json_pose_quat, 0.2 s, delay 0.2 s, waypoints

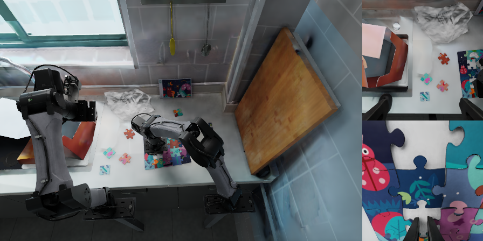R 239 54 13, -1 -1 -100, 8 -100 0, 12. L 272 301 313, 49 2 -87, 1 -100 -2, 92. Camera -163 -34 919, 54 -3 -84, -4 -100 1
{"right": {"position": [0.239, 0.054, 0.013], "rotation": [0.002, 0.999, 0.042, -0.004], "gripper": 0.012}, "left": {"position": [0.272, 0.301, 0.313], "rotation": [0.010, -0.968, -0.002, -0.251], "gripper": 0.092}}

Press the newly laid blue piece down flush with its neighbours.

{"right": {"position": [0.241, 0.054, 0.016], "rotation": [0.001, 0.999, 0.040, -0.008], "gripper": 0.004}, "left": {"position": [0.281, 0.292, 0.283]}}
